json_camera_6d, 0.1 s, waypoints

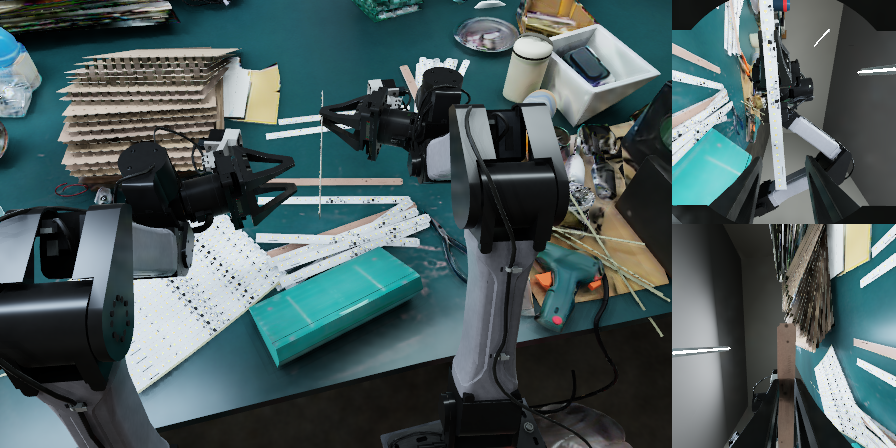R -12 -173 808, -96 -21 20, 1 67 75, 17. L -70 -67 703, 94 -27 20, 0 -60 -80, 49. Camera 717, -1 -59 -81
{"right": {"position": [-0.012, -0.173, 0.808], "rotation": [0.292, -0.716, 0.634, 0.011, 0.666, 0.746], "gripper": 0.017}, "left": {"position": [-0.070, -0.067, 0.703], "rotation": [-0.339, -0.753, 0.563, -0.003, -0.598, -0.802], "gripper": 0.049}}

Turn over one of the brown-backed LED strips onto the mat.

{"right": {"position": [-0.016, -0.183, 0.789], "rotation": [0.275, -0.776, 0.568, 0.015, 0.594, 0.804], "gripper": 0.012}, "left": {"position": [-0.069, -0.062, 0.706], "rotation": [-0.343, -0.751, 0.564, -0.002, -0.600, -0.800], "gripper": 0.048}}
